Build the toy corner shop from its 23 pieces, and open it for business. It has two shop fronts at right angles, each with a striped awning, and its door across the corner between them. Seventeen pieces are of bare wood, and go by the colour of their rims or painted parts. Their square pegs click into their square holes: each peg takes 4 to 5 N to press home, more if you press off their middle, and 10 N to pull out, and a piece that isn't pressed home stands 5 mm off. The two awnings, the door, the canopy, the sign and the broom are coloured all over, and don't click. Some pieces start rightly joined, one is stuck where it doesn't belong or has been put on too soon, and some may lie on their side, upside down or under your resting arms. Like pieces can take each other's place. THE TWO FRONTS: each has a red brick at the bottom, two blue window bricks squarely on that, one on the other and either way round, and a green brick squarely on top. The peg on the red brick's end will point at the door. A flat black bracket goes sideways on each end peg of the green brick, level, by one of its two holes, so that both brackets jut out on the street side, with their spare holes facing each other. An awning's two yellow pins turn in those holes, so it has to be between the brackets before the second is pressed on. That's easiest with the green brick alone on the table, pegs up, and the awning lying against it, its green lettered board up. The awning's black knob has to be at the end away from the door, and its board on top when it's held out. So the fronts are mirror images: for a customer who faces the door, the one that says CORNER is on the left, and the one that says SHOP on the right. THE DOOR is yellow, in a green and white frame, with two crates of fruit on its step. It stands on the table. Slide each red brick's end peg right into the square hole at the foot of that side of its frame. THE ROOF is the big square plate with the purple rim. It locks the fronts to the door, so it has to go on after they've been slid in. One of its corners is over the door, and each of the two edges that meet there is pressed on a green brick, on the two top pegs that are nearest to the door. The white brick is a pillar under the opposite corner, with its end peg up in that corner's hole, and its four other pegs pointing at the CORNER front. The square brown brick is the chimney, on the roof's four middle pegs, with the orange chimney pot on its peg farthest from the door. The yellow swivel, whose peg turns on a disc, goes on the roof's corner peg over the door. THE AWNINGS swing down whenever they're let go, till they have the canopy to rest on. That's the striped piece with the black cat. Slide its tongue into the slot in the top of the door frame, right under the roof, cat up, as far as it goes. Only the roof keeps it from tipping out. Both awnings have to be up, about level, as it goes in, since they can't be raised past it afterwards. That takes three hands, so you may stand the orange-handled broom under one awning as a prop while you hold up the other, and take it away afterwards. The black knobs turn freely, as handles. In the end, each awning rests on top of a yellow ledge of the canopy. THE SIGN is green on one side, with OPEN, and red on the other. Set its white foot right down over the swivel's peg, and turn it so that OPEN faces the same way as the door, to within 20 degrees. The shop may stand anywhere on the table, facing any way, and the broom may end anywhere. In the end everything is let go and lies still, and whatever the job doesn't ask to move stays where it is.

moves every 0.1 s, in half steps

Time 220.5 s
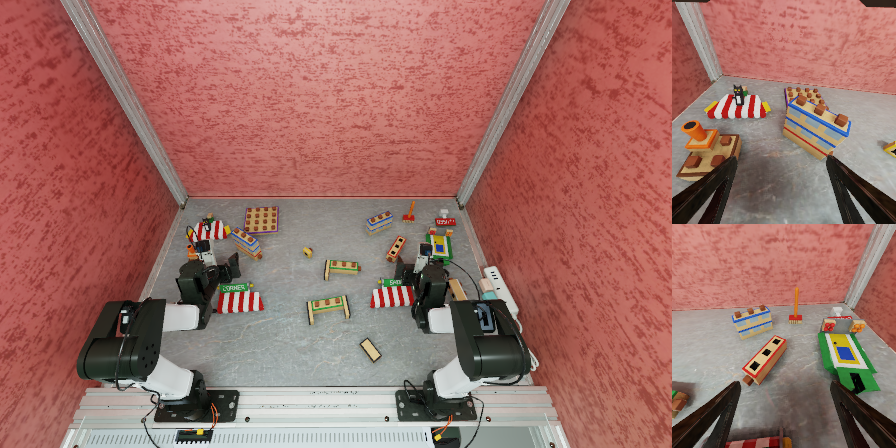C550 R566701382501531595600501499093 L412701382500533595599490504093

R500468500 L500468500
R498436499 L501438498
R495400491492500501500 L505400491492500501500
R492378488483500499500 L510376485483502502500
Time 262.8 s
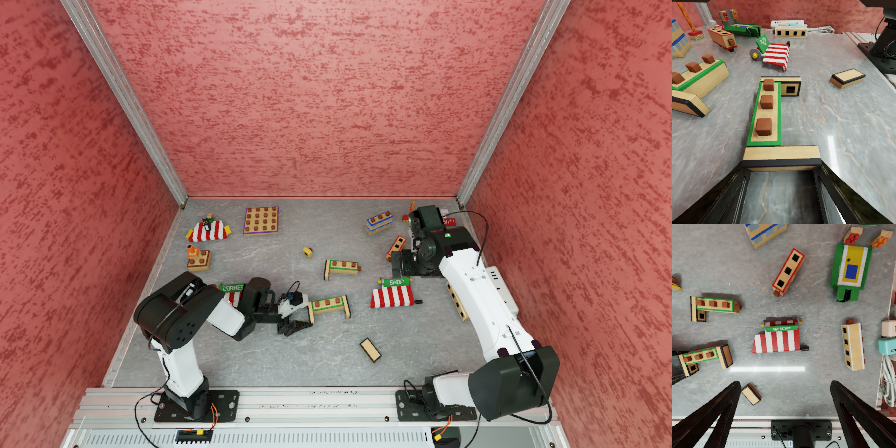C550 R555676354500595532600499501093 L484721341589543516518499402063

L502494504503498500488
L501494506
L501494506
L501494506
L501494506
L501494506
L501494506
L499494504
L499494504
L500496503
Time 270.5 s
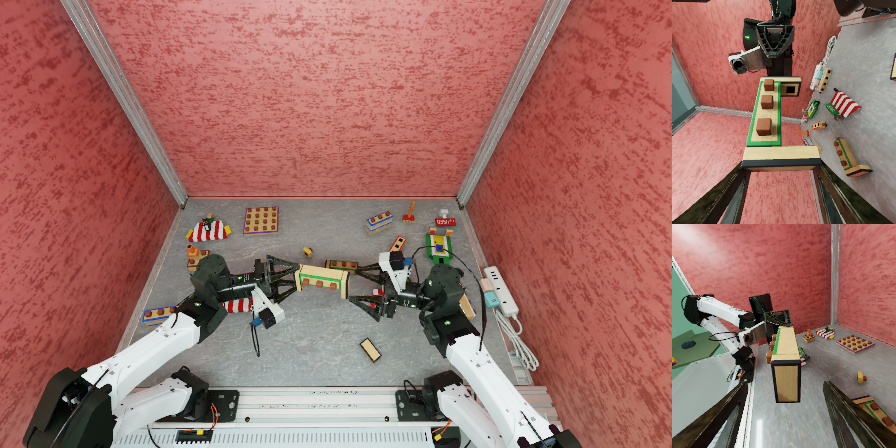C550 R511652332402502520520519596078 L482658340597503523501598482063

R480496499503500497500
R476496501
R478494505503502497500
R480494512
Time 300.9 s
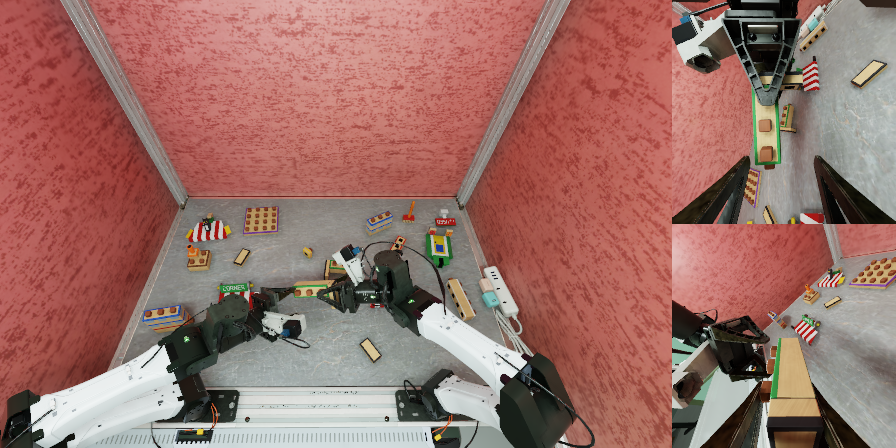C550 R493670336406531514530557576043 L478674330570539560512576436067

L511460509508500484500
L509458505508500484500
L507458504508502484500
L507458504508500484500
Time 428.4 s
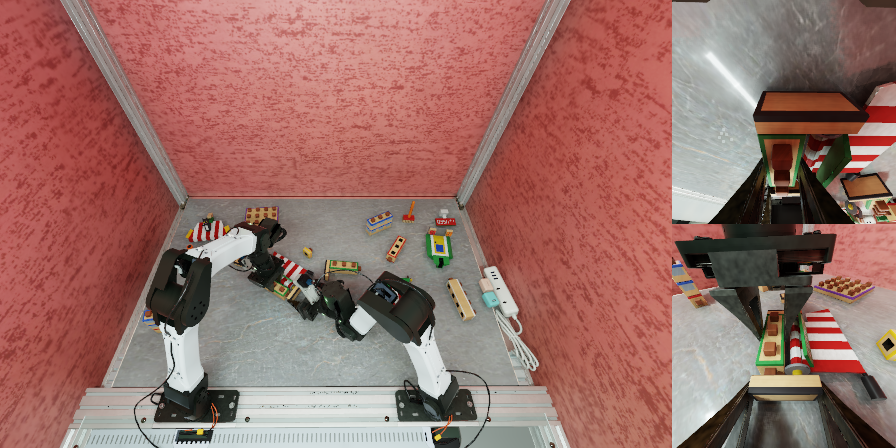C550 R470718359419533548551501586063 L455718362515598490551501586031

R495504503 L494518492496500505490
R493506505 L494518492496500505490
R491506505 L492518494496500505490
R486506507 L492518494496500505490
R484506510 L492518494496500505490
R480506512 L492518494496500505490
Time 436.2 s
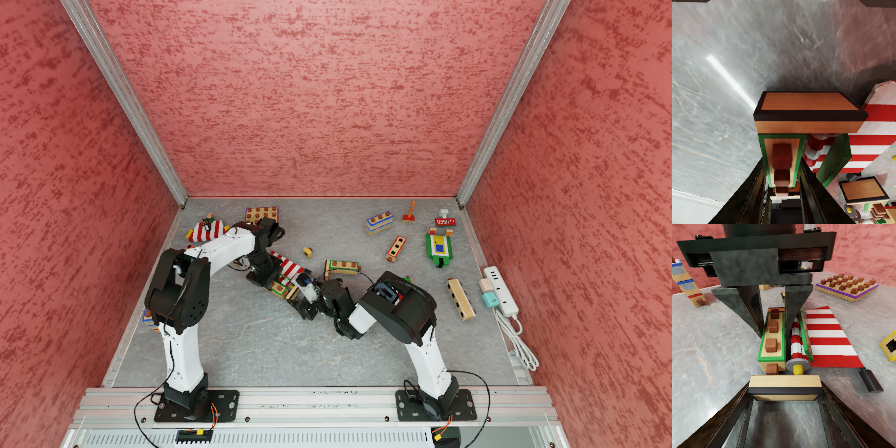C550 R469718359419535546550502587063 L453718363513599491550501587031

L505516488494502501490
L505518488494502501490
L505518488494502501490
L505516488494502501490
L505516488494502501490
L505518488494502501490
L505518488494502501490
R502502501 L505516488494502501490
R503502503 L505516488494502501490
R503502503 L505516488494502501490
L505518488494502501490
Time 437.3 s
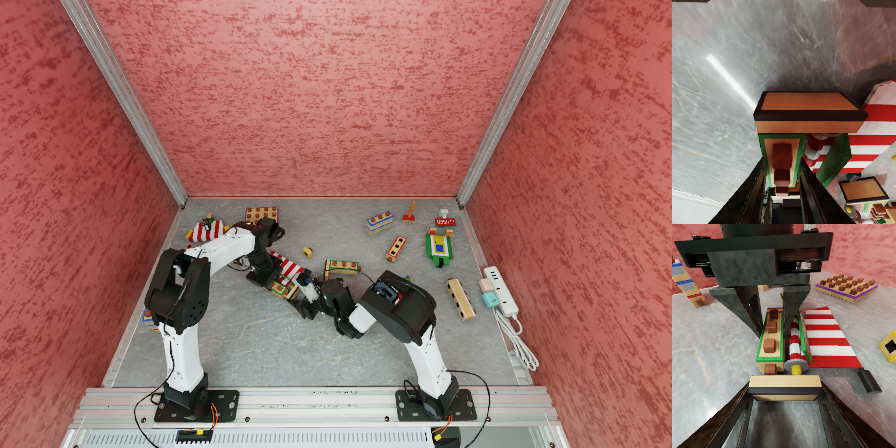C550 R470718359419535546550501587063 L453718363513599491550501587031

L505516488494502501490
L505516488494502501490
L505518488494502501490
L505516488494502501490
L505516488494502501490
L505516488494502501490
L505516488494502501490
L505516488494502501490
L505516488494502501490
L505516488494502501490
L505516488494502501490
L505516488494502501490
L505518488494502501490
R500502500 L505516488494502501490
L505516488494502501490
R498502499500500497490 L505516488494502501490
R497502497 L505516488494502501490
L505518488494502501490
L505516488494502501490
L505516488494502501490
L505516488494502501490
L505516488494502501490
L505516488494502501490
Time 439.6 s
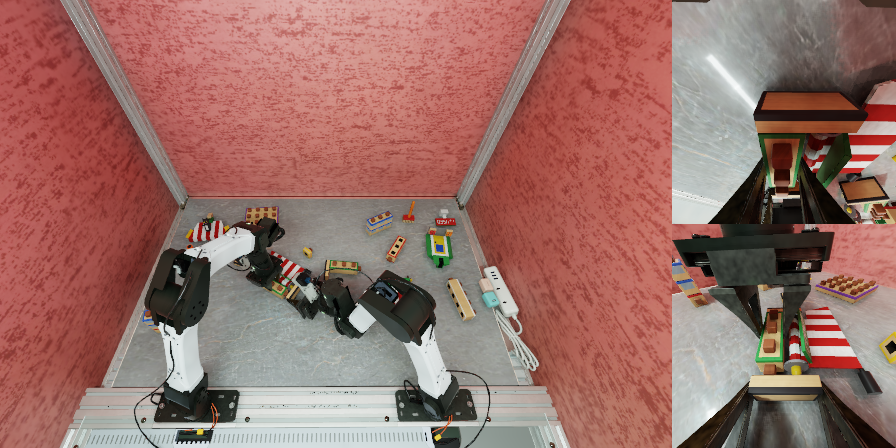C550 R469718359418535546550501587063 L453718363513599492550501587031

L505516488494502501490
L505516488494502501490
L505516488494502501490
L505516488494502501490
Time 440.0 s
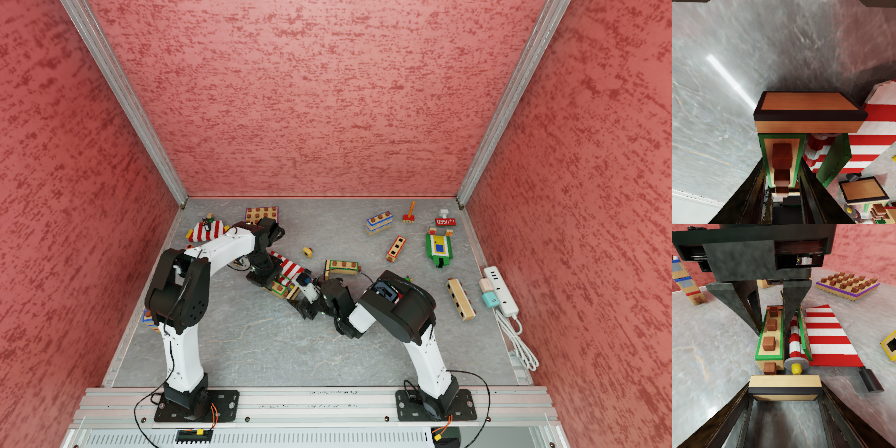C550 R470719359419536546550501587063 L453718363513599492550501587031

L505516488494502501490
L505516488494502501490
L505516488494502501490
L505516488494502501490
L505516488494502501490
R497498500 L505516488494502501490
R497500500 L505516488494502501490
L505516488494502501490
L505516488494502501490
L505516488494502501490
L505516488494502501490
L505516488494502501490
L505516488494502501490
L505516488494502501490
L505516488494502501490
L505516488494502501490
L505516488494502501490
L505516488494502501490
L505516488494502501490
L505516488494502501490
L505516488494502501490
R500504500 L505516488494502501490
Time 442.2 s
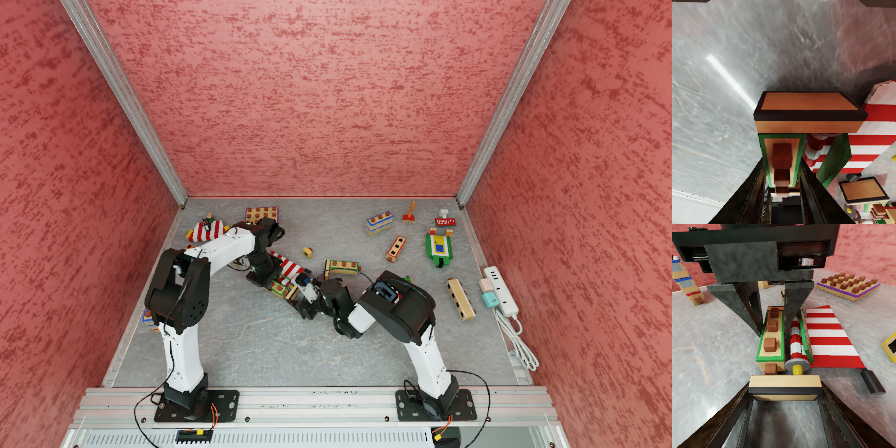C550 R469719359419536546550501587063 L453718363513599492550501587031

R499504502 L505516488494502501490
R499504502 L505516488494502501490
R499506502 L505516488494502501490
R500508500 L505516488494502501490
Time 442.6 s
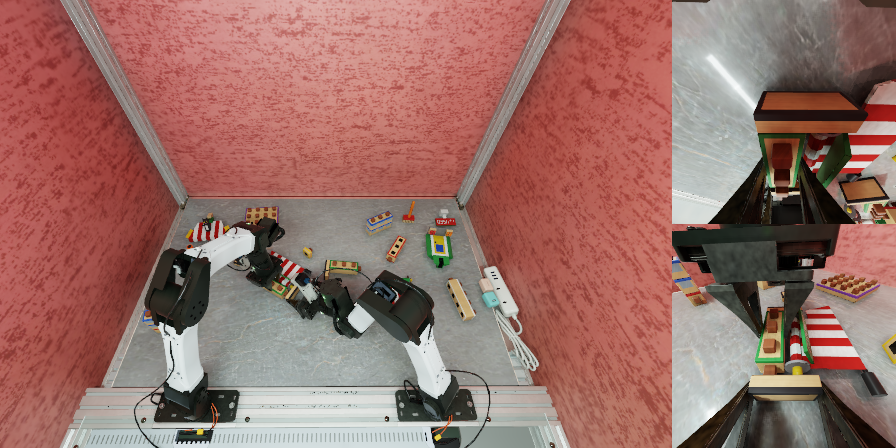C550 R469719359419535546550501587063 L453718363513599492550501587031

R500508500 L505516488494502501490
R501508498 L505516488494502501490
R501506498 L505516488494502501490
R501506498 L505516488494502501490
R501508498 L505516488494502501490
R503508497 L505516488494502501490
R503508497 L505516488494502501490
R503508497 L505516488494502501490
R503508497 L505516488494502501490
R503508497 L505516488494502501490
R503508497 L505516488494502501490
R503506497 L505516488494502501490
R503508497 L505516488494502501490
R501506498 L505516488494502501490
R500504500 L505516488494502501490
R498502499 L505516488494502501490
R497502500 L505516488494502501490
R496502502 L505516488494502501490
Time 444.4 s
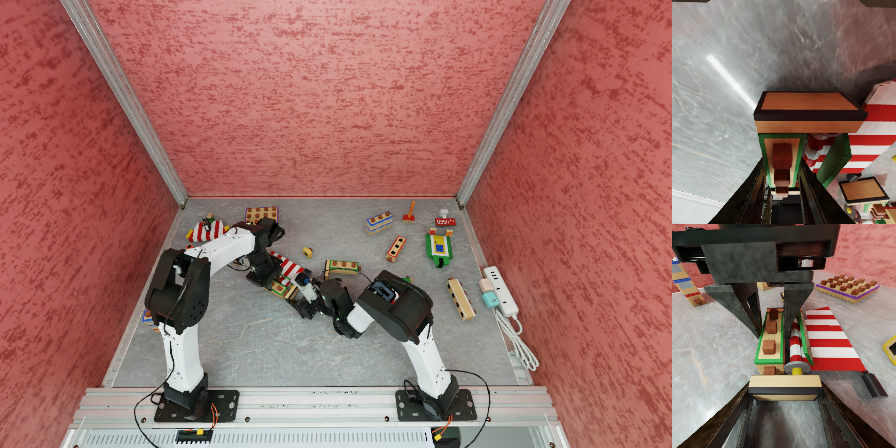C550 R468719360419534547550501587063 L453718363513599492550501587031

R493502502 L505516488494502501490
R492502504 L505516488494502501490
R489502504 L505516488494502501490
R486502507 L505516488494502501490
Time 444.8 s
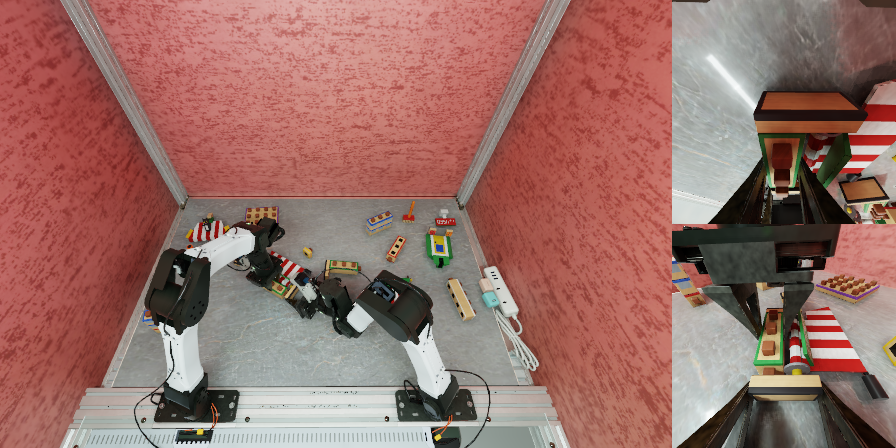C550 R468719360419535547550500587063 L453718363513599492550501587031

R482502509 L505516488494502501490
R478502511 L505516488494502501490
R483502512 L505516488494502501490
R488502508 L505516488494502501490
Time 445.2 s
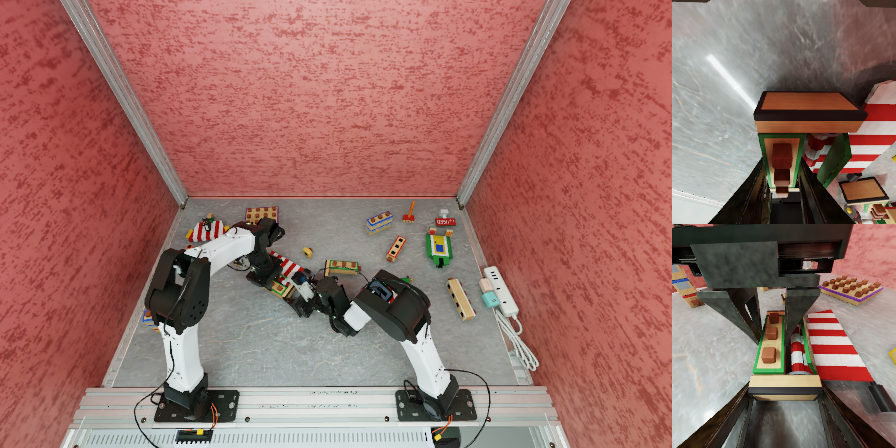C550 R466719361418535546549500587063 L453718363513599492550501587031

R492502506 L505516488494502501490
R495502503 L505516488494502501490
R495502503 L505516488494504501490
R495502503 L505516488494504501490
R495502503 L505516488494502501490
R493502505 L505516488494504501490
R495502503 L505516488494504501490
R495502503 L505516488494504501490
R495502503 L505516488494504501490
R495502503 L505516488494504501490
R495502503 L505516488494502501490
R495502503 L505516488494504501490
R496500502498500499519 L505516488494504501490
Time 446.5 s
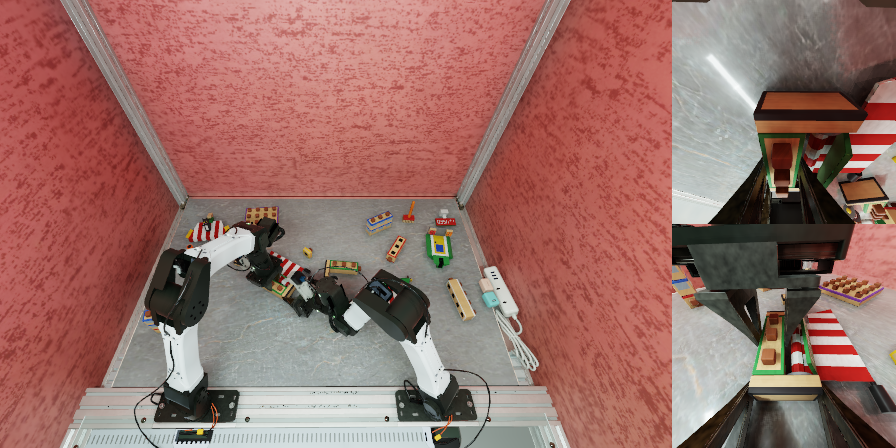C550 R466719361418535546549500587065 L453718363513599492549501587031

R500500500498500499519 L505516488494502501490
R501500498498500499514 L505516488494502501490
R504502495 L505516488494504501490
R504502495 L505516488494504501490
R504502495 L505516488494504501490
R504500495 L505516488494504501490
R504502495 L505516488494504501490
R504502495 L505516488494504501490
R503500497 L505516488494502501490
R503500497 L505516488494502501490
R503500497 L505516488494504501490
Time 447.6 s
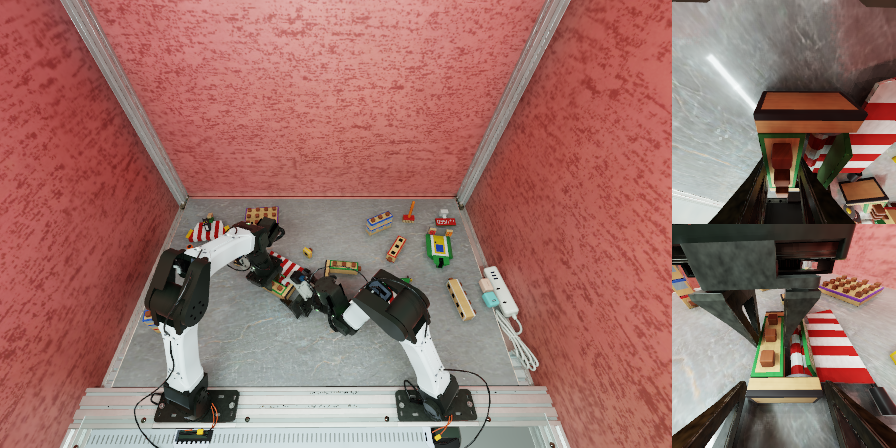C550 R465719361419535546550500587080 L453718363513599492549501587031

R503500497 L505516488494504501490
R503500497 L505516488494504501490
R503498497 L505516488494502501490
R525488482 L505488488494504501490
R550476468 L505458488494504501490
R551470470 L506452489494504501490
R551436511497510497500 L507416495
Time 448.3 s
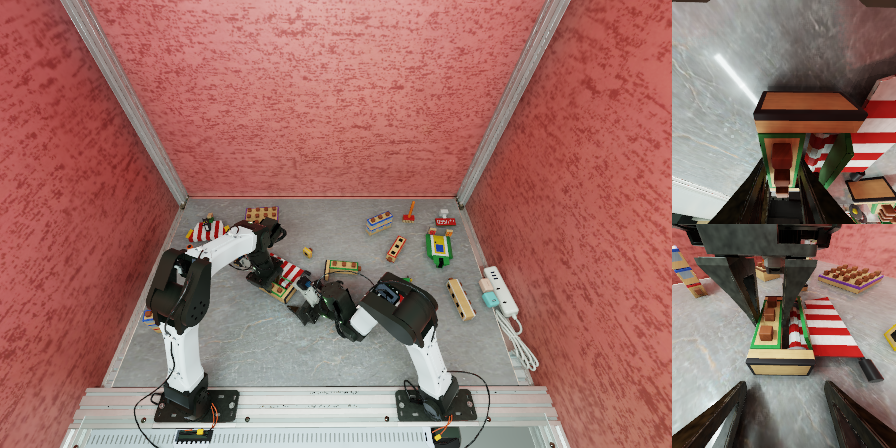C550 R472720356420539546550501587080 L453716360511598487551506586031

R556416552494518492500 L505386507
R567396579486528483500 L493362515509506495490
R569390592481532476500 L483350514516512493490
R577400577476534470500 L461358509524526494490
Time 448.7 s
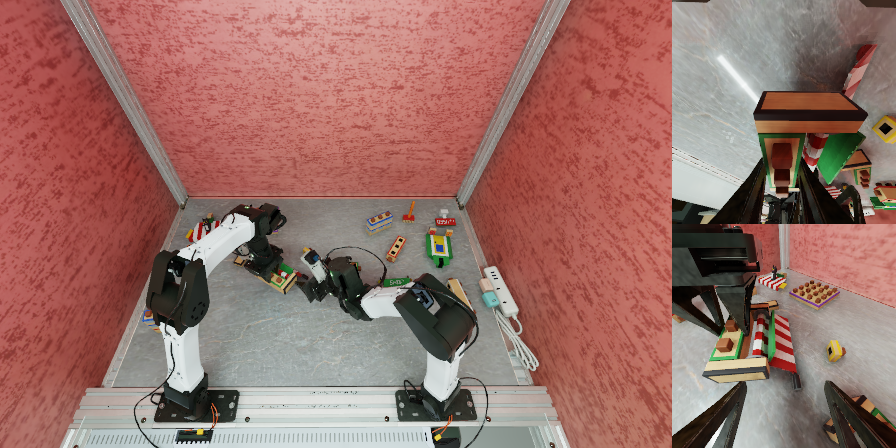C550 R479701370429544555561501579080 L454702363512599488554504584031

R594418552468534463500 L442362507532536493490
R601446519465530463500 L435380509535538495490
R599458499467524467500 L441396511535538495490
R594462487472522471500 L452408514534538497490
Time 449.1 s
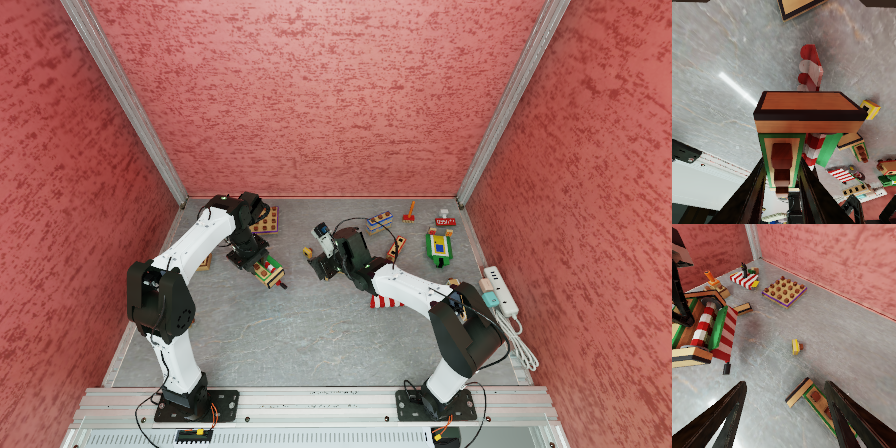C550 R491689376444559558572500569080 L445691362511599494566497575031

R572472485478516479500 L466424516529530496490
R569458482483516483500 L464424515531530497490
R572446479486516486500 L460420514534530500490
R580428478489518485500 L453414513537532499490
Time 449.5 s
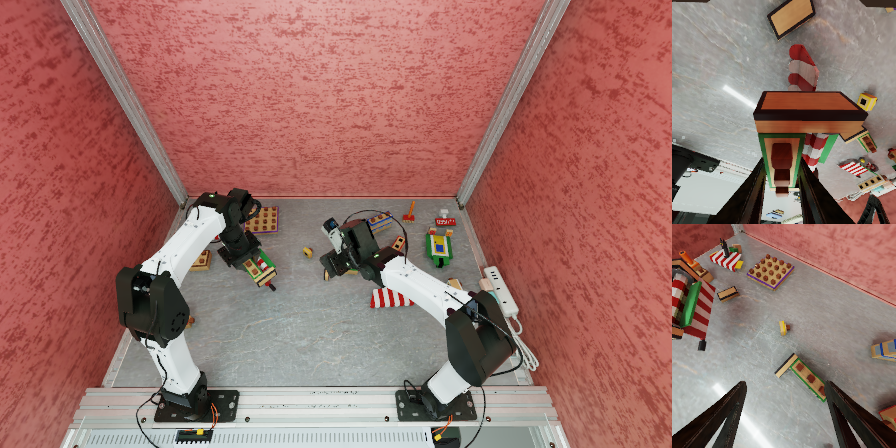C550 R501685374455570555577499564080 L440687363511599498575493566031

R565432484492514491500 L461422512534526500490
R569440477492514491500 L455422510534532503490
R575452466489516488500 L448422506535538505490
R569462467489514488500 L451428506532534506490
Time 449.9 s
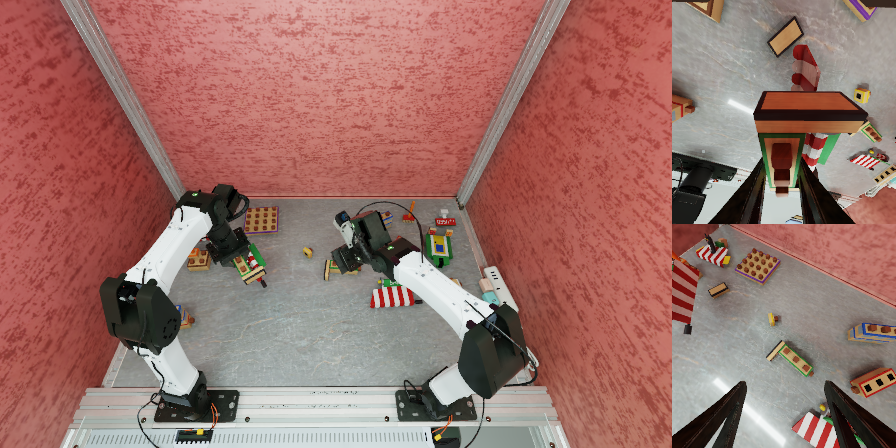C550 R510678372462575555581498559080 L434681363509599504584490554031

R552478475495512493500 L441424503535538508490
R535500483498508496500 L436422499535546511490
R523506488 L428422492534552515490
R520506491 L424424489534554518490
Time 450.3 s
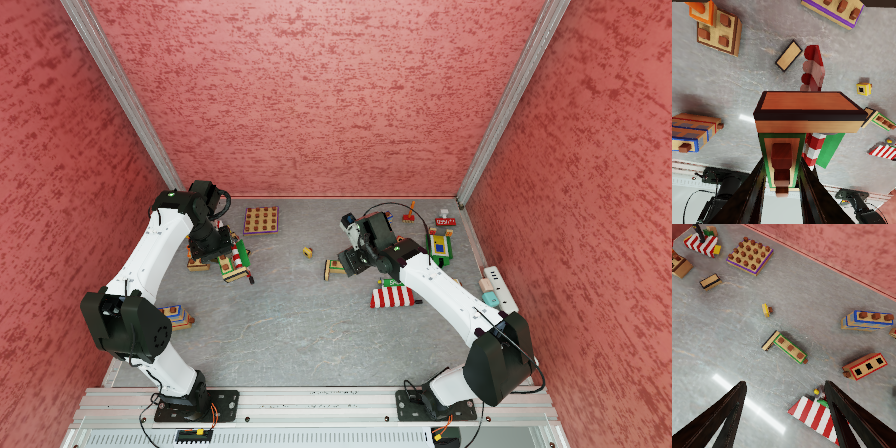C550 R514678369466577554582497557080 L424676361506599511593490537031

R514494496 L426428483532556521490
R513490497 L426432480529558524490
R513490497 L427436478528558526490
R513490497 L428438477527558527490
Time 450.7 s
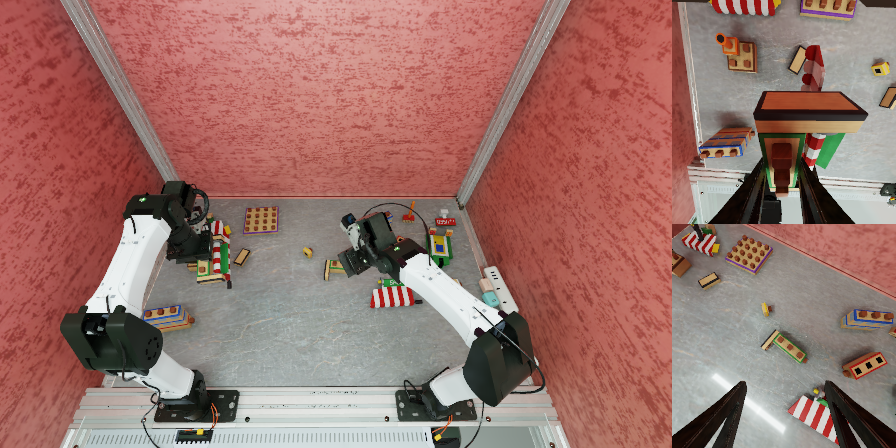C550 R514678369466577554582496557080 L413671357500599516599498513031

R513490497 L431442474524558528490
R513490497 L434442473523560529490
R511492496 L436446470518560531490
R505494497 L438450469517560533490
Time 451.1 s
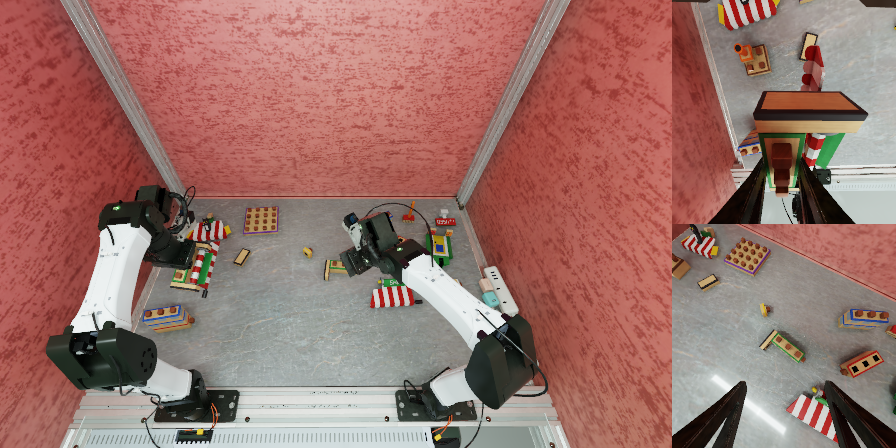C550 R516677369467577555583496556080 L403668351494598518599509487031

R503498497 L437454466513558531490
L439456464513558531490
L443458463510558532490
L447462461507558532490
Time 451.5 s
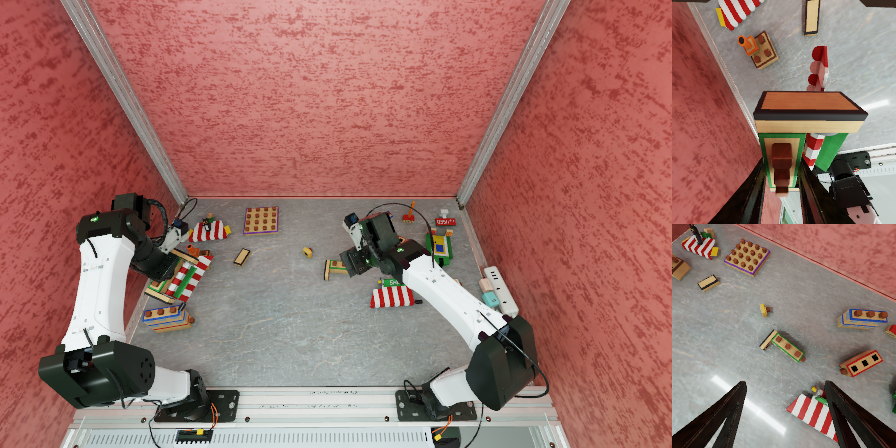C550 R516677369467577555583496555080 L394667344487598517591519462031

L450464461504558529490
L450468461503558528490
L452472458498558527490
L456476456497558526490
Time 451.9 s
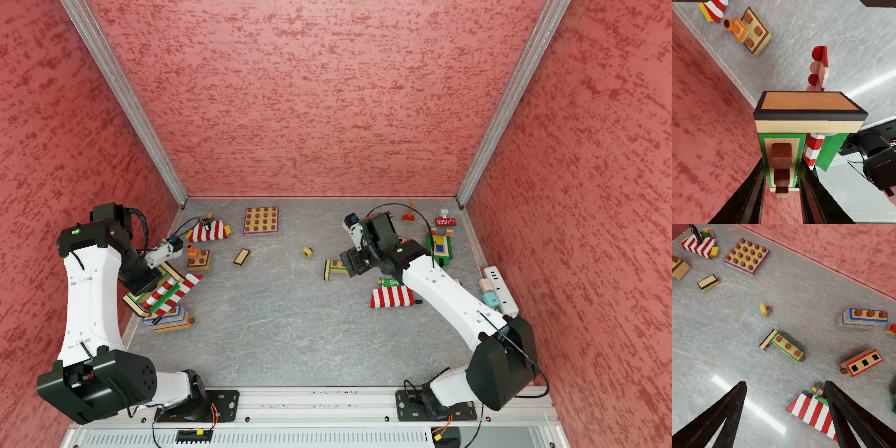C550 R516677369467577555583496555080 L386667336482597514576523440031

L459480455495558525490
L462484455494558523490
L465490455492558519490
L468494458489556517490
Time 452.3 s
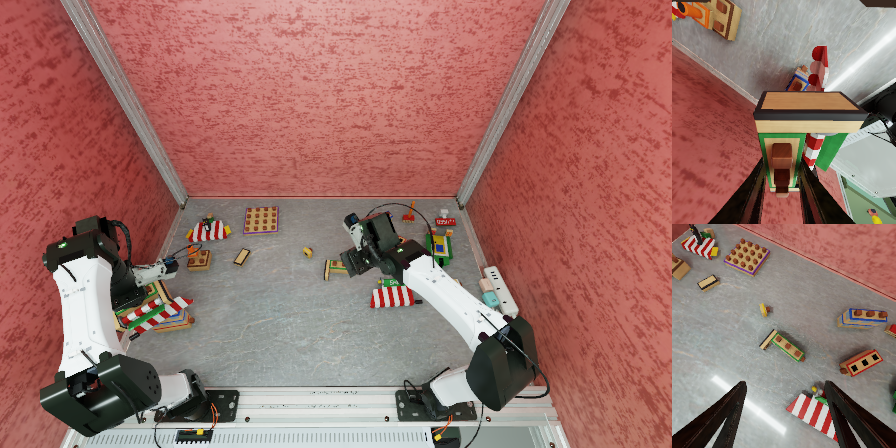C550 R516677369467577555583496555080 L381670327479598507558518420031

L471500457487556513490
L475506458487556510490
L482514459486554504490
L485516464487552503490
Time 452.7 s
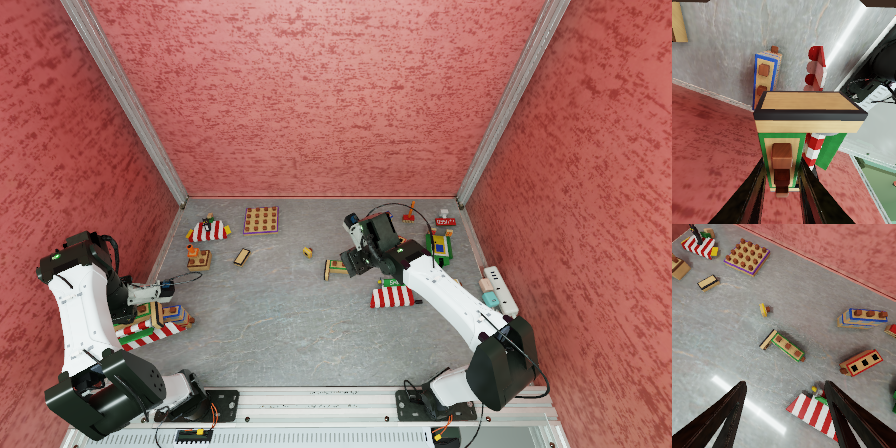C550 R516677369467577555583496555080 L378676319482598497538504407031

L488504480495540503490
L491504498502532504490
L495504512505526504490
L497508516506522502490
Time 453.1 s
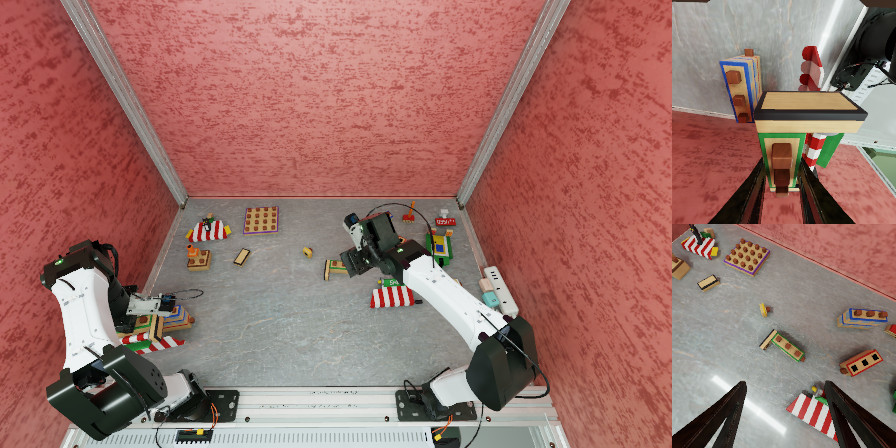C550 R516677369467577555583496555080 L378681316486599492524496403031

L496502517507516504490
L494498523511512506490
L495494527512508507490
L494494529512506507490
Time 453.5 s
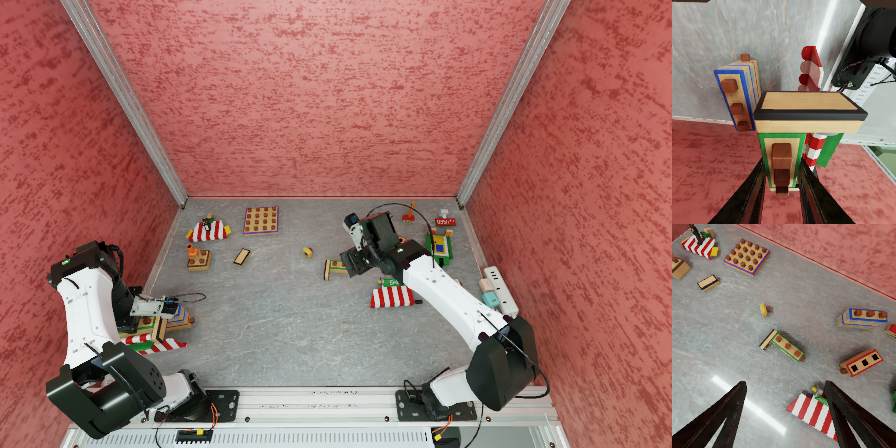C550 R516677369467577555583496555080 L379683317486599491519494402031

L494494529513504506490
L494496529513500506490
L494492526513500506490
L494488523513500506490
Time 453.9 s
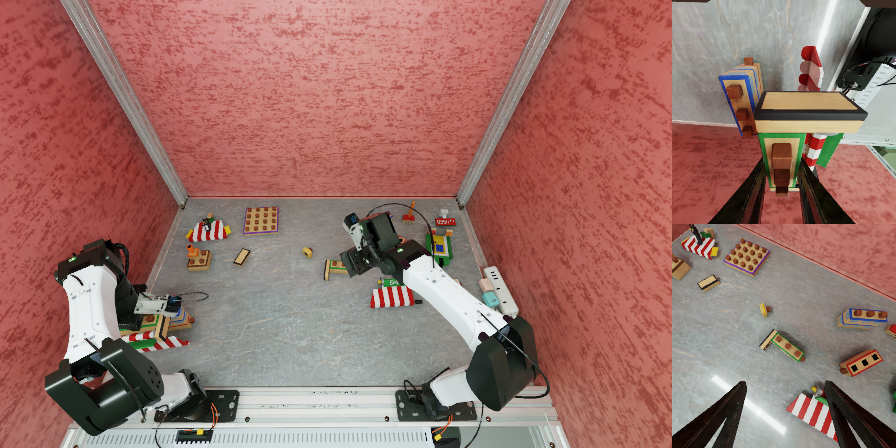C550 R516677369467577555583496555080 L379685319486599491517494402031

L493486518513498506490
L493484515513498506490
L493484515513500506490
L493484515513500506490
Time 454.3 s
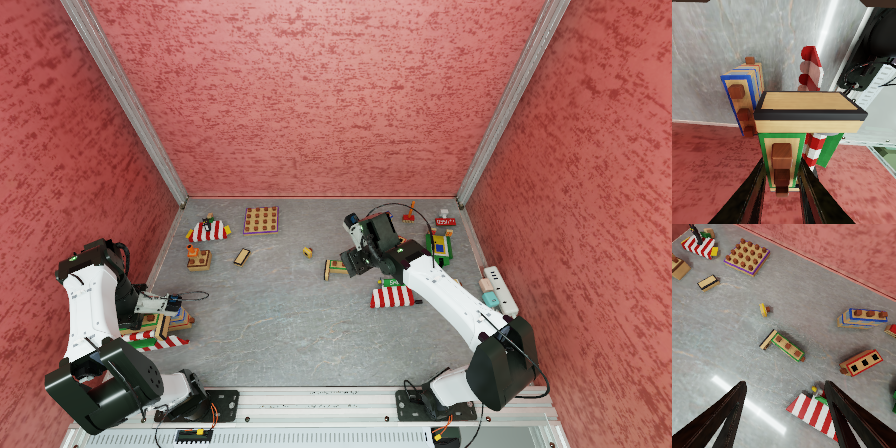C550 R516677369467577555583496555080 L379685320485599492518494402031

L494484513512500505490
L494484513512500505490
L494482513512500505490
L494482513512500505490
L494482513512500505490
L494482513513500506490
L494482513513500506490
L494482513512500505490
L495482512511500506490
L495482512511500506490
L500488526512500505490
L502494538512500505490
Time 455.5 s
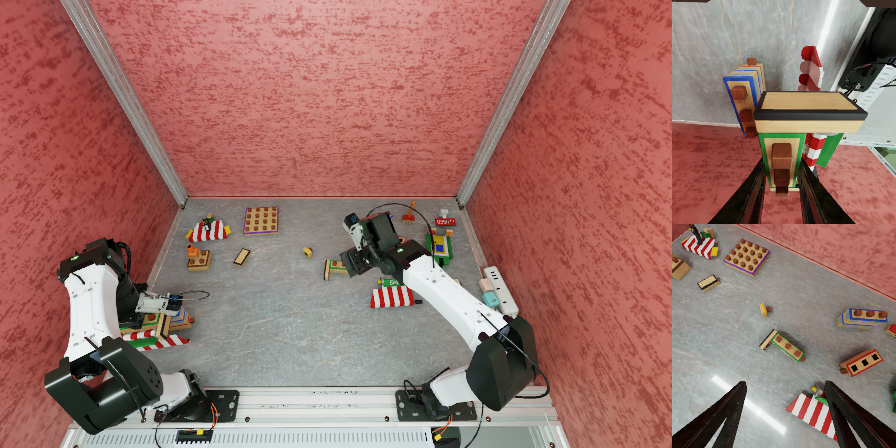C550 R516677369467577555583496555080 L380685321485599492517494402031

L506500549512500505490
L505502554513498503490
L500496544513496503490
L498492540513496503490
